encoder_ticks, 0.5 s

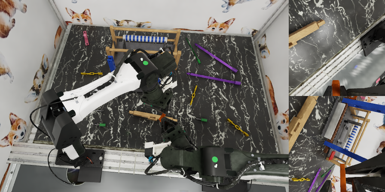R joints 93 65 43 -27 52 -63, 135 -33 191, 79 40 -47, 29 44 85, 26. L joints -51 102 94 -72 30 -23, 180 -27 189, -28 -43 -86, -39 -76 51, 11. Camera -33 35 801, 40 3 -92, 8 -100 1
3108,2784,2536,1735,2640,1329,26,1473,3207,3121,1229,2388,1785,11

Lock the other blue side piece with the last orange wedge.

3105,2784,2529,1764,2627,1315,25,1473,3207,3121,1229,2388,1785,0
